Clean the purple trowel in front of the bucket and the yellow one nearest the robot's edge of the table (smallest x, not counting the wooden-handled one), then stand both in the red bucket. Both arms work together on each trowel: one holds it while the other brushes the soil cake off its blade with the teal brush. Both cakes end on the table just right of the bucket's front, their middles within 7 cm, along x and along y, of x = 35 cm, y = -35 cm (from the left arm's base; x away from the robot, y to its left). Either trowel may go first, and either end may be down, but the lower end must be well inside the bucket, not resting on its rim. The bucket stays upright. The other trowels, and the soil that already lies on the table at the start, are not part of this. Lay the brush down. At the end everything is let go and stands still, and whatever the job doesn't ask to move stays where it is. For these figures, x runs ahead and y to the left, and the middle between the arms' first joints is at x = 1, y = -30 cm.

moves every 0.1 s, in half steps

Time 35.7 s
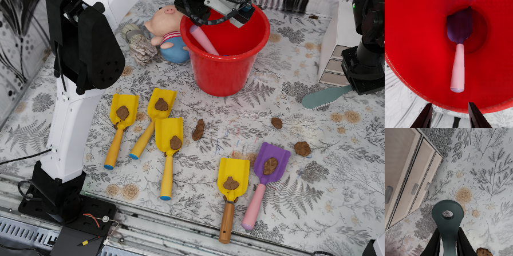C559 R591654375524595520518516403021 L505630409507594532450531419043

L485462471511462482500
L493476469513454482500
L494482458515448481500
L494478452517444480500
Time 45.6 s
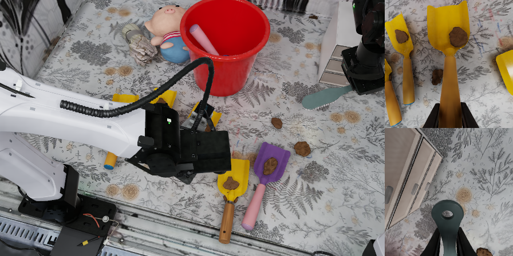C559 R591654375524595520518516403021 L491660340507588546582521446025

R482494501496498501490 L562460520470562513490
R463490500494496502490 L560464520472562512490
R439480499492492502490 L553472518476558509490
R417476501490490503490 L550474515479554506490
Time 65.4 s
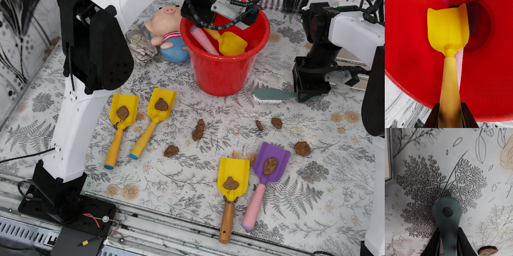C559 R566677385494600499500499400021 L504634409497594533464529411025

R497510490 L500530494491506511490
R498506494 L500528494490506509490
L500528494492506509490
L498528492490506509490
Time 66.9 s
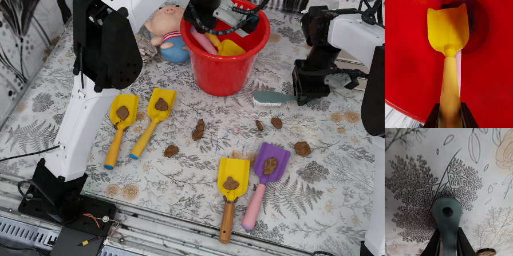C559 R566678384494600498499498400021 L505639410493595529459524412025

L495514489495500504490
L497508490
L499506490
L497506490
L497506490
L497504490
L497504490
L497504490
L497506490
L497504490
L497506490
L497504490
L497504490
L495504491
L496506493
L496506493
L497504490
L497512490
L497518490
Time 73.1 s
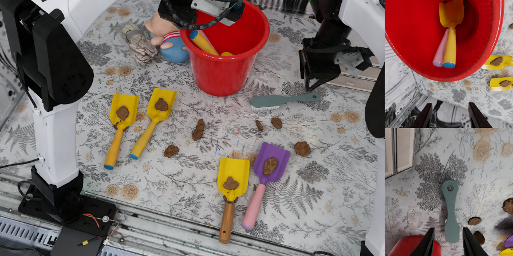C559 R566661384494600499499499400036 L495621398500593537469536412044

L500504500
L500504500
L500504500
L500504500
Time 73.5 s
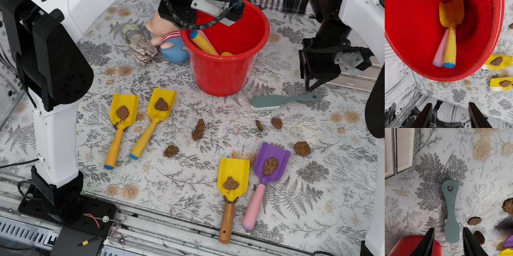C559 R566661384494600499499499400036 L495621398500593537469536412044

L500504500
L500504500
L500504500
hold
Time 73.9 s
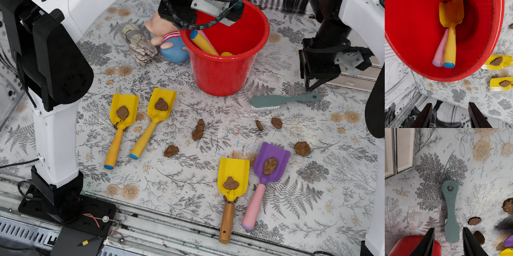C559 R566661384494600499499499400037 L495621398500593537469535412044

hold
hold
hold
hold
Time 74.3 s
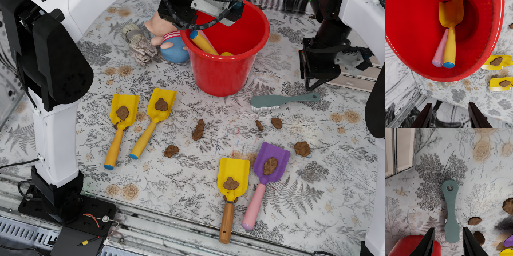C559 R566661384494600499499499400037 L494622398500593537469535412044

done
